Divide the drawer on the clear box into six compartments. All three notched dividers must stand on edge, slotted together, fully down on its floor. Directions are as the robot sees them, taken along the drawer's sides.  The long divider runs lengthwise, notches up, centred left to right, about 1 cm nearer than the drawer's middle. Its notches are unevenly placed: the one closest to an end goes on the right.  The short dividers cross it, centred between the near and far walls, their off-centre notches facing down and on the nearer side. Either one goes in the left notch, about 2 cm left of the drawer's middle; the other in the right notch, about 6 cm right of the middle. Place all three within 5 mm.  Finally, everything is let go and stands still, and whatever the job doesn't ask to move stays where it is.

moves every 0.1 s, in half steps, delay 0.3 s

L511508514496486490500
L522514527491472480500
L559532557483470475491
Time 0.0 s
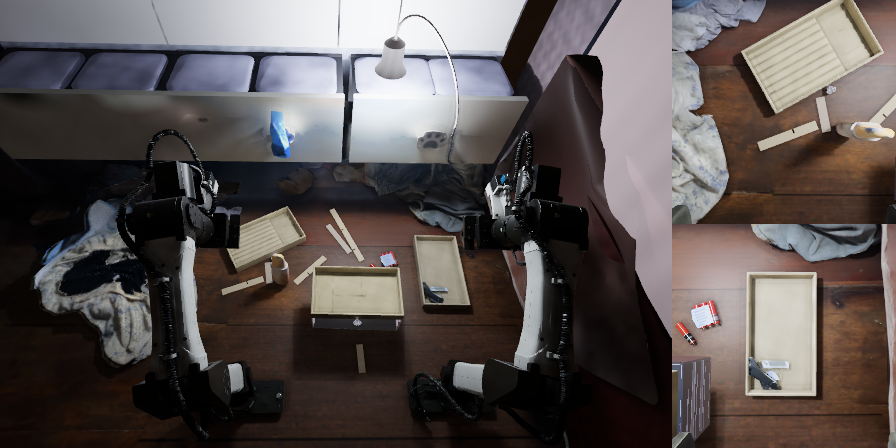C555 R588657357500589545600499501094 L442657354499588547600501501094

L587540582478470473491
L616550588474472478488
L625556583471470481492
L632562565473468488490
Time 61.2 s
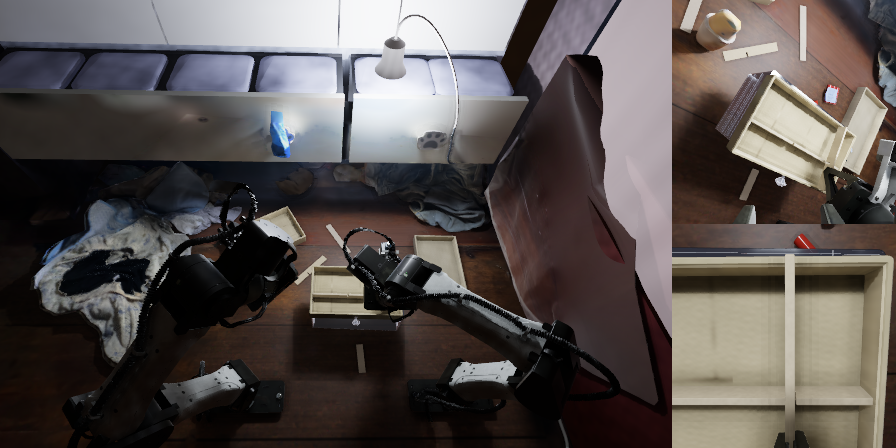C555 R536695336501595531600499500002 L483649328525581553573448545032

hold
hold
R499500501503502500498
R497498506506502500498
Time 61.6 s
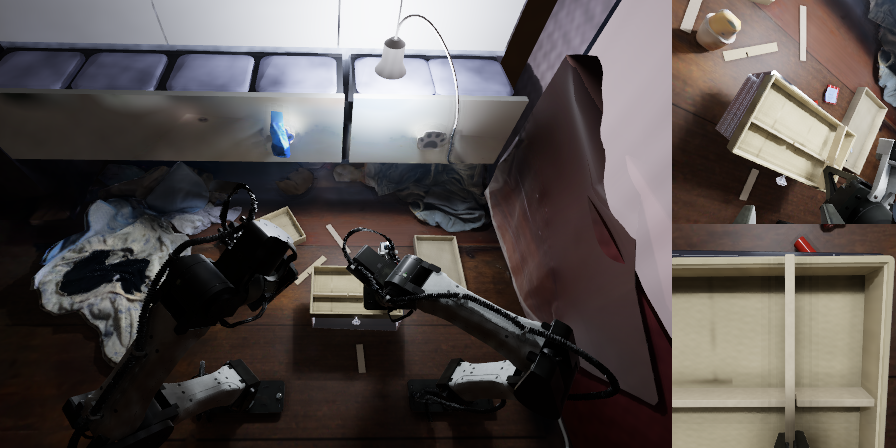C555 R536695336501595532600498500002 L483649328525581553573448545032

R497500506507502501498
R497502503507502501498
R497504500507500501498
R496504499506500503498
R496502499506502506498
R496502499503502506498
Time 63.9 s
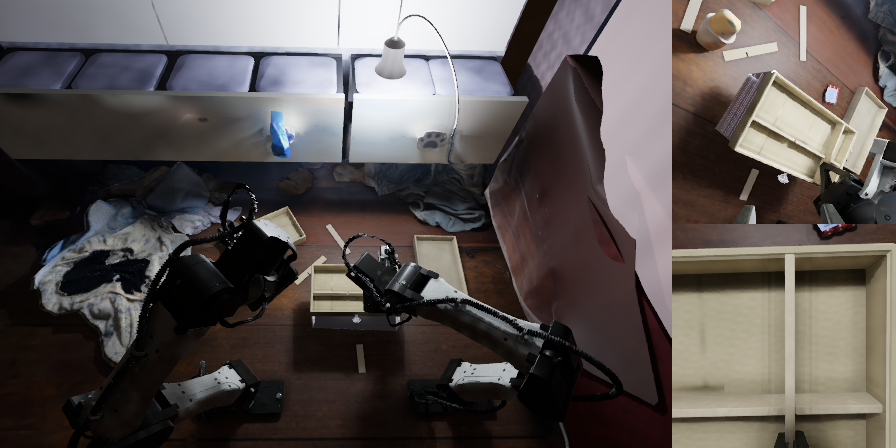C555 R536698337501593536600499500002 L483649328525581553573448545032

hold
R500500500500500497498
R501498501
R501498501500502497498
hold
R501498501501502499514
R500498503501502499506
R500496503
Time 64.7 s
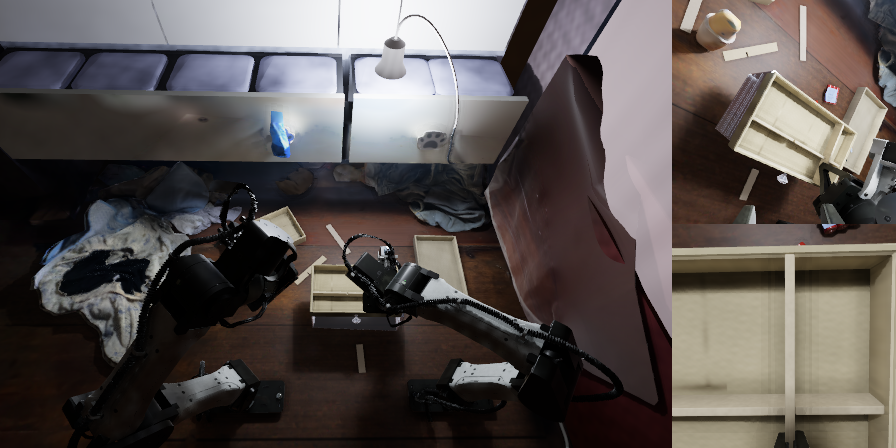C555 R536698337501593536600499500002 L483649328525581553573448545032

R500496503
R500496503
R500496503
R501496504
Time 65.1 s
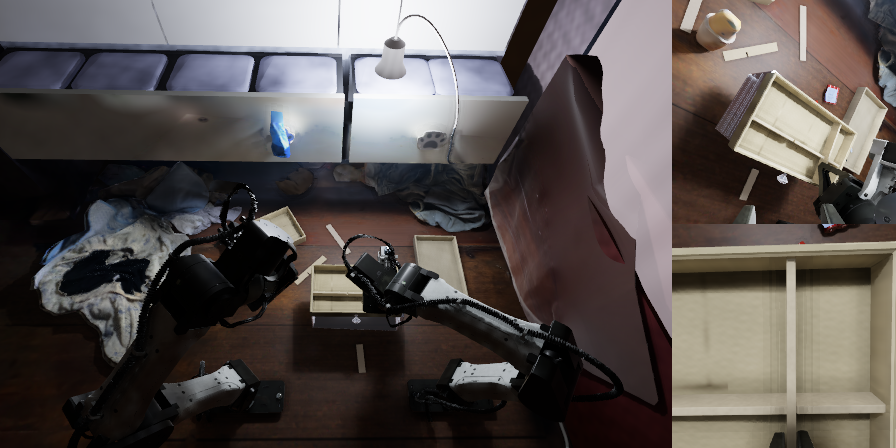C555 R536698337501593536600499499006 L483649328525581553573448545032

R501496507503500497500
R501498507506498497500
R504498507507498499500
R507500504508496500500
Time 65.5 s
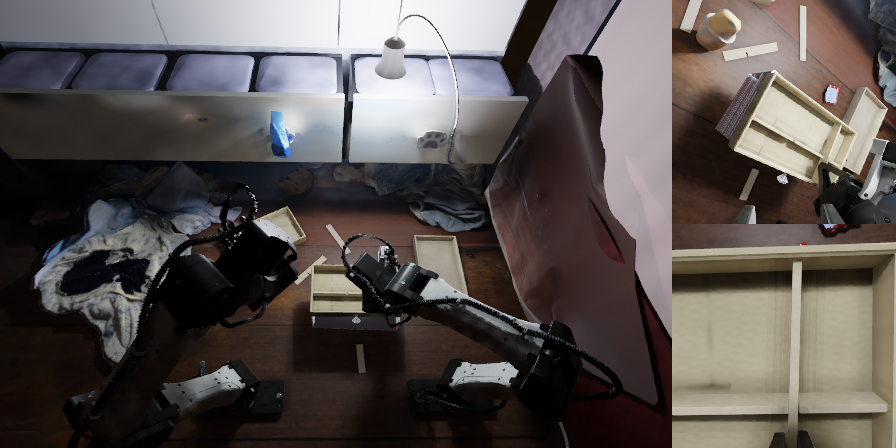C555 R535698337501593536600500499006 L483649328525581553573448545032

R511502500508494500500
R514506497508494500500
R513506496507494499500
R510508498507494499500
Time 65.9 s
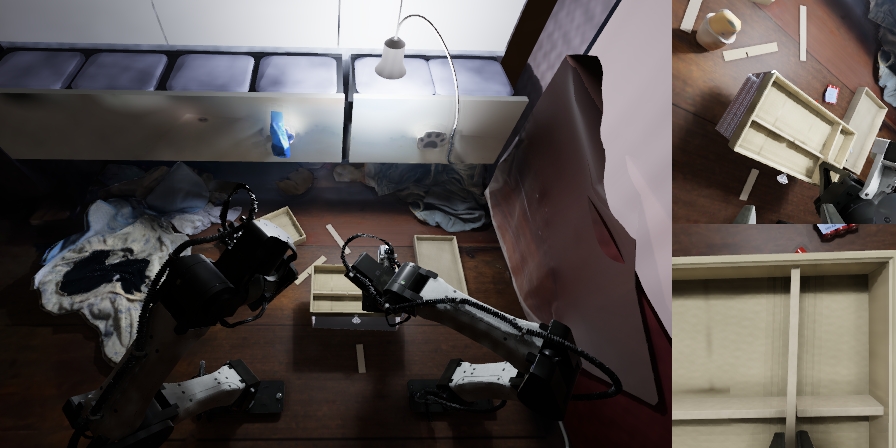C555 R536697337502593538600499499006 L483649328525581553573448545032

R507508499506494500500
R507508499506494500500
R506506500506494500500
R504506501506496500500
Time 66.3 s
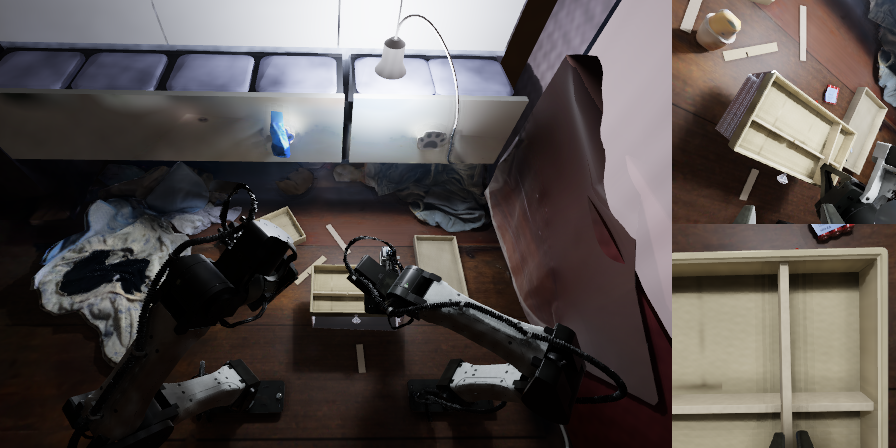C555 R537698337502592539600498499006 L483649328525581553573448545032

R504506501504496499500
R504506501503496500500
R501504501
hold
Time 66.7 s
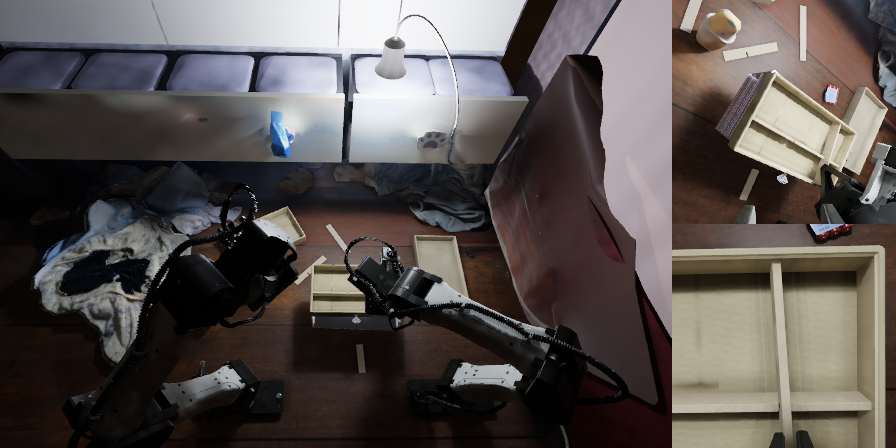C555 R538698336502592540600498500006 L483649328525581553573448545032

hold
hold
hold
hold
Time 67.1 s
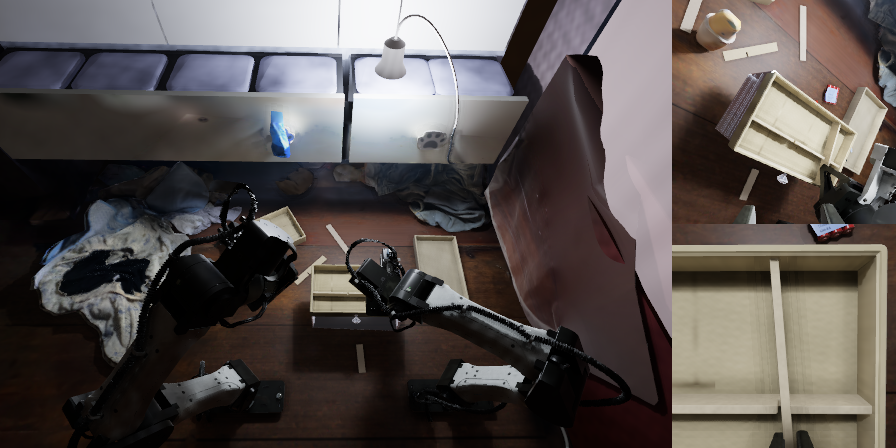C555 R538698336501591540600498501006 L483649328525581553573448545032

hold
R506496497
R510492496499500496500
R506484497500500497505
R503476500499500499505
R497472503500500500509
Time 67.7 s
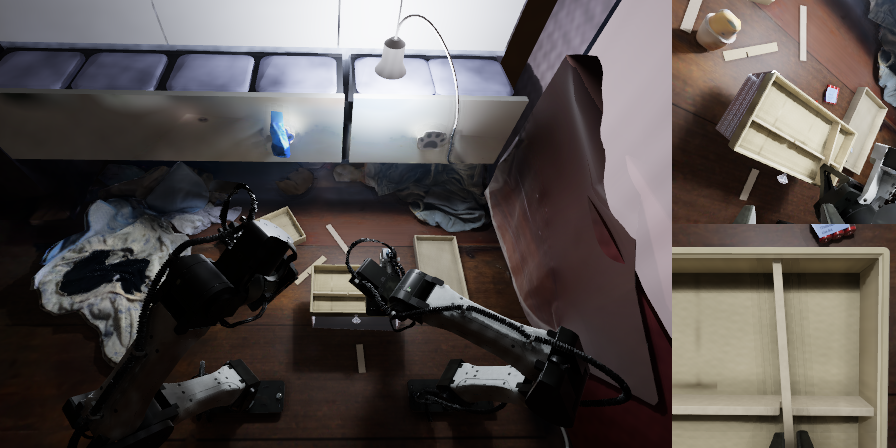C555 R538698337500591541600499502006 L483649328525581553573448545032

R494470503501500501506
R492480503501500504500
R494490503
R499500501
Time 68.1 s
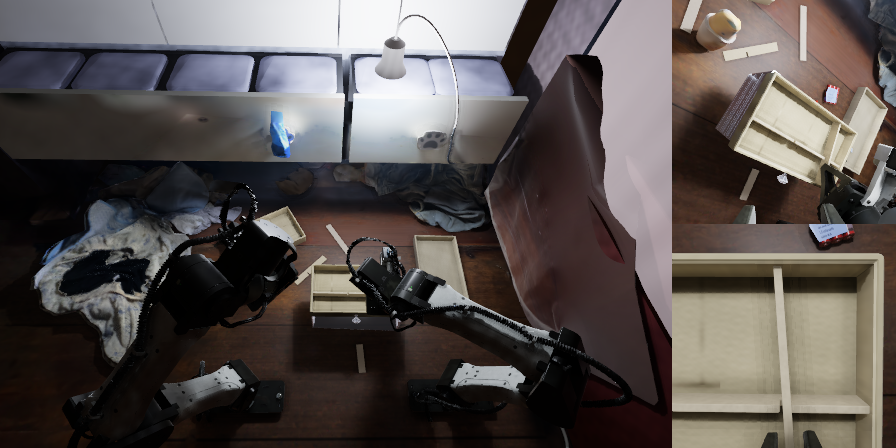C555 R537696337500591542600499502015 L483649328525581553573448545032

R501512499499500499500
R503516497
R504518496497500497500
R501510499
hold
